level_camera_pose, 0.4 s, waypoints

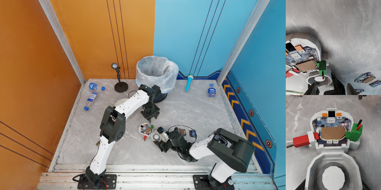R 85 869 357, -62 57 53, 65 0 76, 62. L 51 797 451, 20 97 -15, 83 -9 55, 40. Camera 882, -1 77 63, 100 1 0
R521717339438557553565500576062 L513699363520597485583491555040

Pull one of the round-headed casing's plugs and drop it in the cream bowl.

R525723336443565550566499575021 L511703358515596478583500555040
